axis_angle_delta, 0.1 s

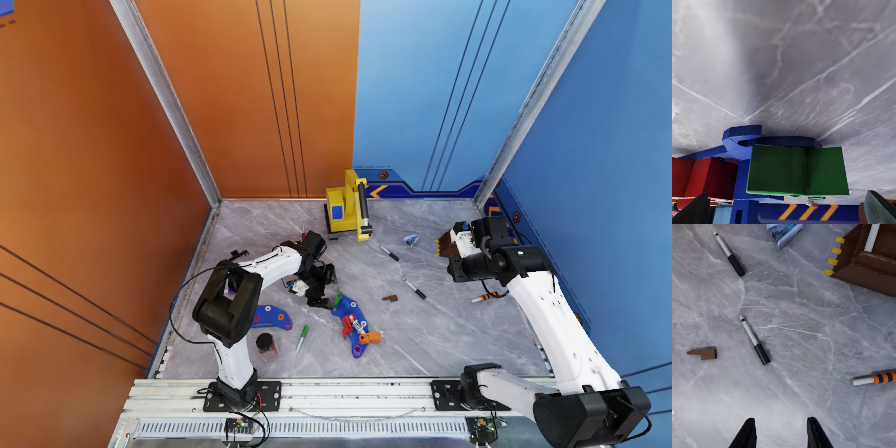R 267 -274 219, 47 6 -88, 14 -99 0, 30. L 274 68 53, -10 -51 -85, 99 -14 -3, 91. Camera -128 55 874, 65 0 -76, 0 -100 0

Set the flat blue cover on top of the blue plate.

right position: 0.0 0.0 0.0; gripper: 3.1
left position: 0.5 0.1 2.0; rotation: -0.73 -0.68 -0.08 2.2; gripper: 9.1
